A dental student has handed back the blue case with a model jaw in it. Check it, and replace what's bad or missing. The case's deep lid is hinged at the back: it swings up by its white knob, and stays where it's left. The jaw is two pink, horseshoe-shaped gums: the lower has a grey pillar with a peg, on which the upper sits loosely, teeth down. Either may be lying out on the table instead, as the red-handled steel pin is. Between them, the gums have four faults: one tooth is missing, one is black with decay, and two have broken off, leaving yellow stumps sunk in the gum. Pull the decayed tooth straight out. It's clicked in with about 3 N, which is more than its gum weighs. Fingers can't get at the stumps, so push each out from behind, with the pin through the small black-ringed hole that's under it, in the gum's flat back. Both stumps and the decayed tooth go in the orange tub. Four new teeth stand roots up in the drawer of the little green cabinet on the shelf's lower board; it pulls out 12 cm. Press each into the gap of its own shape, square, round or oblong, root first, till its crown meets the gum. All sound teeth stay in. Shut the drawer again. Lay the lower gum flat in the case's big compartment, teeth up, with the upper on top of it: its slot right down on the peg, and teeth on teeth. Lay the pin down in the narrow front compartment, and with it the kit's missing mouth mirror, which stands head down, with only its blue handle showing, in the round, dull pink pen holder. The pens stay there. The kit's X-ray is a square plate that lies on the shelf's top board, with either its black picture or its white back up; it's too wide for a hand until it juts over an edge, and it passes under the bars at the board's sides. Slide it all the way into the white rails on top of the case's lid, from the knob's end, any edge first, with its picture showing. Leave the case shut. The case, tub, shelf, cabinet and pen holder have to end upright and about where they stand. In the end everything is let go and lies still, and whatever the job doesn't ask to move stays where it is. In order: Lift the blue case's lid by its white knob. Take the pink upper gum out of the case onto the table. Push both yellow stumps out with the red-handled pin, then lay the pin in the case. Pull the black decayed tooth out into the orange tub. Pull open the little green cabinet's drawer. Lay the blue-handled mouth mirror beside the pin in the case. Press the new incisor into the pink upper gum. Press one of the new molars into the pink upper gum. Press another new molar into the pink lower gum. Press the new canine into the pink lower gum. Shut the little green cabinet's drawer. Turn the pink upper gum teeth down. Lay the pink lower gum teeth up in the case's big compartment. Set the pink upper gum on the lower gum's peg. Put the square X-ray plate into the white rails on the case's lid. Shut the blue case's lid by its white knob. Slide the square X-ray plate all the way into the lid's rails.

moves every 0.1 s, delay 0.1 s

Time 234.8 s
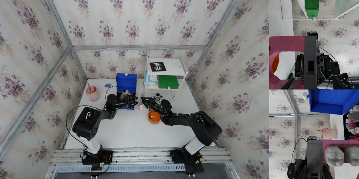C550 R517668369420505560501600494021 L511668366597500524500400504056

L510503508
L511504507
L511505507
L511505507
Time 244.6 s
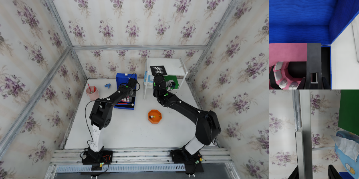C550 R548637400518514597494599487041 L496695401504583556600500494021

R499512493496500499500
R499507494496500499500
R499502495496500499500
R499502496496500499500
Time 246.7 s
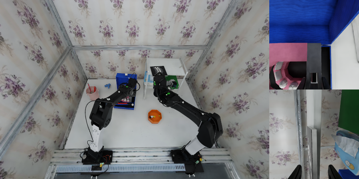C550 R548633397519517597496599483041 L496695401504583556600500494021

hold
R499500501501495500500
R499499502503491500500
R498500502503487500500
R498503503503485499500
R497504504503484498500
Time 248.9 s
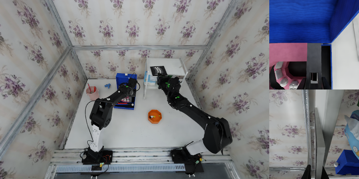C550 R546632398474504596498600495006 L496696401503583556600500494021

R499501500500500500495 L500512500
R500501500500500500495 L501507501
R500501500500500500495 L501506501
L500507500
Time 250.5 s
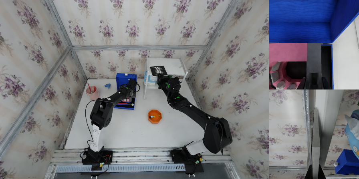C550 R546632398474504596498600495006 L496699401504583556600500494021

R499491461 L500510500
R499491449 L500506500500501500522
R499490447 L500504499499501500522
R502493449500503500495 L500504498499501501518
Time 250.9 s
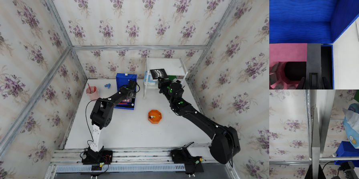C550 R545628381470503595498600496006 L496699402505581558600499494041

R503497452499504500495 L499506495
R504501469499505499495 L498507494497501501500
R506503487498505499495 L497507494496500502500
R506505501498506499495 L498492494497500502500
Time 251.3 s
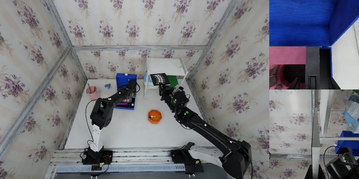C550 R545626370470501595497600498006 L496700402505581558600499494042

R504506503498504499495 L499477495497501501500
R503504503499503499495 L496461496
R502503503499503499495 L496448496501500500500
R501502503 L483442489509501499500
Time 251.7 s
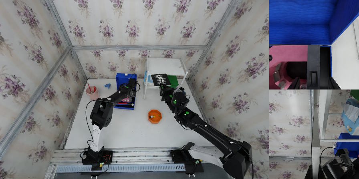C550 R546627370473503596498600497006 L496694402504583556600500494042

R500502502 L471436484516502497500
L467430502523501497500
R498498500 L472425530529500496500
R498497499 L486434555528500497505
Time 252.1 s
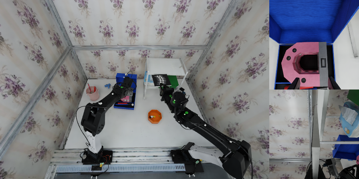C550 R546628371475504597499600496006 L487675402506571571600498493043

R499497500 L494447561524501499505
R499497500 L502453562521501500500
R499497500 L503462558517501500500
R500497500 L502476537511500501500
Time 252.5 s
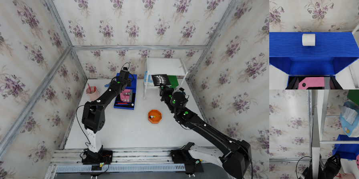C550 R546629371474504597499600495006 L487664420507556582600499492046

R500497500 L499483520507500501500
R500497500 L498488507504500500500
R500497500 L498487505504500500500
R500497500 L498488505504500499500
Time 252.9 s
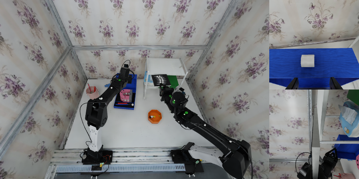C550 R546629371474504597499600495006 L488664422507555583600500492046

R500497500 L498487505504500499500
R500497500 L498488505503500499500
R500498500 L498490504
L499495502
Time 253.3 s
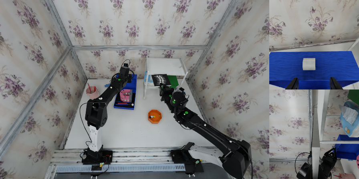C550 R546628371474504597499600496006 L487660424507552585600500492046

hold
L501503499
L501503499
L501503499
L501503499
L501503499
L500503499
L500503499
L500503499
L500503499
L499507507
L498511515
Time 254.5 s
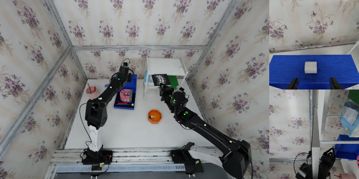C550 R546628371474504597499600496006 L487661424507552585600500492046

L498513520
L497510521
L499503516
L501497512
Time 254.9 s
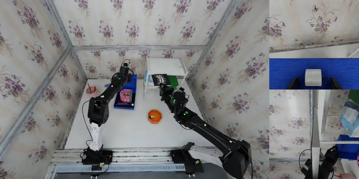C550 R546628371474503597499600496006 L486666430506554584600500493046

L501495507
L501496505
L500496503
L500495503
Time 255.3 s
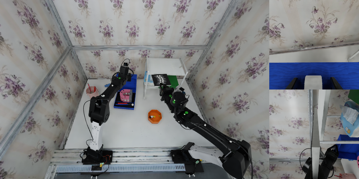C550 R546628371474503597499600496006 L486666431507554584600500492046

L500495503502500500494
L500495503502500500494
L500495503502500499488
L500496502501500499488
L500497502501500499488
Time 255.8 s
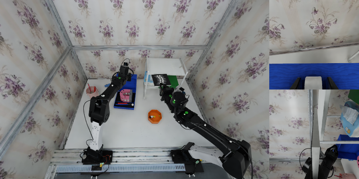C550 R546628371474503597499600496006 L486665431507553585600500492029

L501498501501500500488
L501500500500500500488
L501501500500500500488
L501501500500500500489
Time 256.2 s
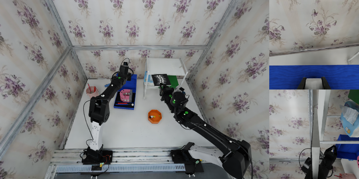C550 R546628371474503597499600496006 L486665432507552585600500492021

L500501500500500500494
L500501500500499500494
L500498490499500500494
L499496481499500500504
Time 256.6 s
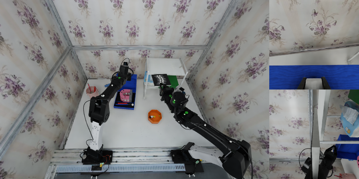C550 R546628371474503597499600496006 L486665432507552585600499492021

L498495470498500500500
L496494460495500501500
L495496451493499501500
L494499448493499501500
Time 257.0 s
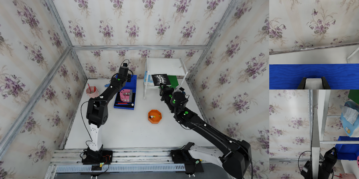C550 R546628371474503597499600496006 L486664425507552585600500492021

L493503444492499501500
L493506443492499501500
L494506456493499501500
L494510456493499501500
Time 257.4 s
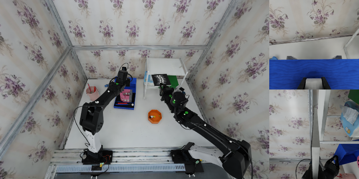C550 R546628371474503597499600496006 L484665411507556583600500492021

L494513454493499501500
L495512458494499501500
L495517457493499501500
L495520457494499501500
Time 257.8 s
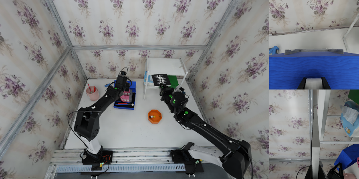C550 R546628371474503597499600496006 L483668401507559581600500492021

L495519461494499501500
L495523461493499501500
L496526461493499501500
L496525464494499501500
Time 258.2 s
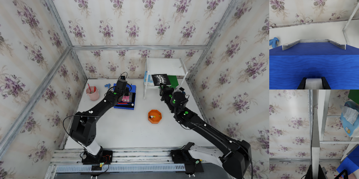C550 R546628371474503597499600496006 L482672393507561579600500492021

L496530463493499501500
L496533465493499501500
L496530469494499501500
L496535469493499501500
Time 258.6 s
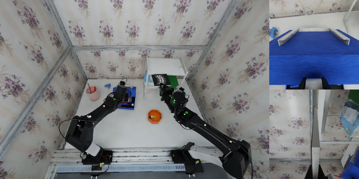C550 R546628371474503597499600496006 L482680384506564577600500492021

L497539470493499501500
L497535474494499501500
L497540476493499501500
L498541479494499501500
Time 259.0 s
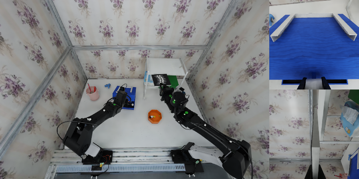C550 R546628371474503597499600496006 L481690377506568573600500492021

L498542481495499501500
L498541485496499501500
L499535490
L499529494500499500500
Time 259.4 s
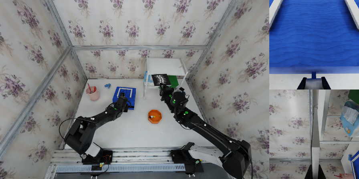C550 R546628371474503597499600496006 L480702372505573568600500492021

L500523498501499500500
L500520500
L500511501
L500505501
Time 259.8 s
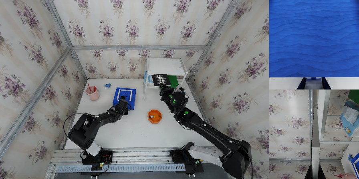C550 R546628371474503597499600496006 L480708371505573568600501493021

L501505501
L501505500
L501505500500500500528
L501505500500500500528
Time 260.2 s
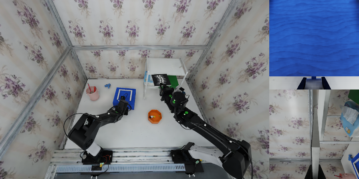C550 R546628371474503597499600496006 L481708371505573569600500493031

L500504498500500500517
L499500497
L498500496
L497501495
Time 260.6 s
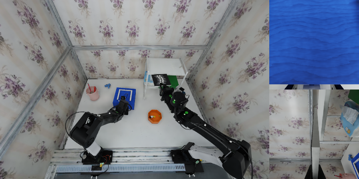C550 R546628371474503597499600496006 L481709372505572569600500493048

L497492488
L497483481
L496476476
L495475474
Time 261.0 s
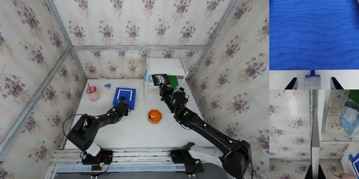C550 R546628371474503597499600496006 L481704368507571570600499491048

L493487480497498502500
L492500486496498503500
L492507492495498503500
L494507494496498503500
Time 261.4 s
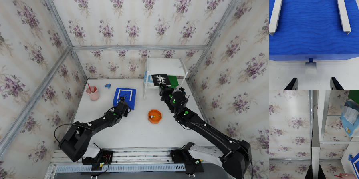C550 R546628371474503597499600496006 L481700365507571570600499491048

L495505496497498502500
L496504497498498502500
L497503498
L498501499
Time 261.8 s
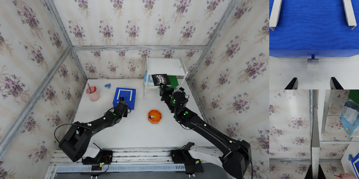C550 R546628371474503597499600496006 L480701364505572569600500493048

hold
hold
hold
hold
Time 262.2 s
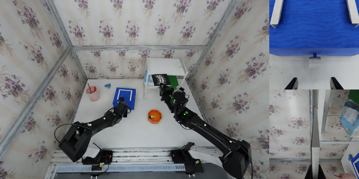C550 R546628371474503597499600496006 L479701363504573568600501493048

hold
R488517484500501500495 L485482497500504500500
R476535468501503500495 L470464493500507500500
R463550459502505499495 L459448489501510499500
R464549463503509500495 L457442486501512499500
R465542473505513502495 L462446484499516501500
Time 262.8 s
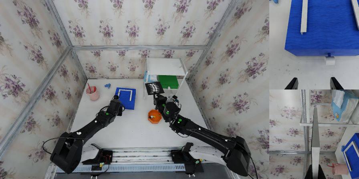C550 R531644358469506595503600495006 L466687362506570571600499492048

R464540479505515503495 L464450482497518502500
R461538483505515504495 L470457480496519502500
R458537485505515505495 L475461479496519501500
R454534490504514506495 L491476482496517500500
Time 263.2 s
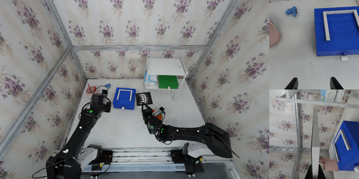C550 R512664349477504597508600498006 L450670359510571570599501485048

R449528493504513508495 L503489486497514499500
R446526496503511508495 L511498490498511499500
R445530498502510506495 L510497494499509498500
R448531500501509503495 L508495497501506498500
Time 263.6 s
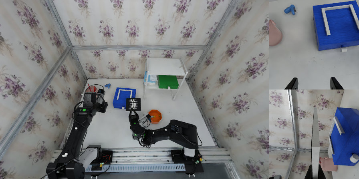C550 R494673348484500599502600500006 L450670356514574566598500478048

R452532502500508501495 L507493499502505498500
R461530505500506499495 L506492501503504499500
R467529507499505497495 L503492501503502499500
R480532514499504496495 L501494501
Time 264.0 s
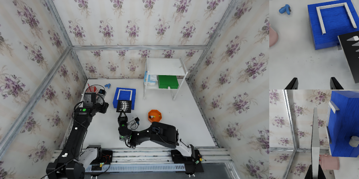C550 R478682350490498599496600502006 L452669356518573566597499474048

R488534519499503495495 L500496501
R496529515499502494495 L500498501
R500520512499502495495
R499511506499501496495 L499499502
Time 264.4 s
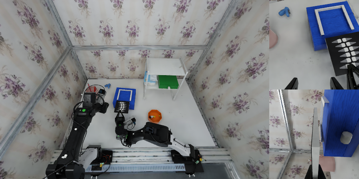C550 R476688354492499600499600501006 L452668356519573566596499473048

R497507502
R497508502499500497495
R497509502499500497495
R498509501499500496495
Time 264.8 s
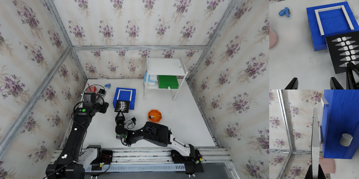C550 R476688354492499600498600501006 L452668356519572566596499473048

R499509501499500496495
R500507501
R500503501
hold
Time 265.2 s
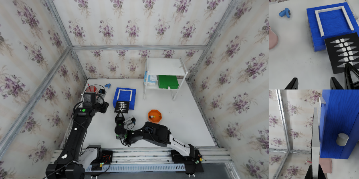C550 R476690354492500600502600500006 L452668356519572567596499473048

hold
hold
hold
R501502502499500503495
R502504504499501505495
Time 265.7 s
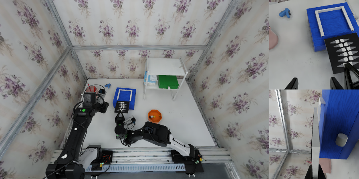C550 R476690354492500600502600500006 L452668356519572567596499473048

R502505504498501506495
R501506503499501504495
R500508501499500503495
R500506500
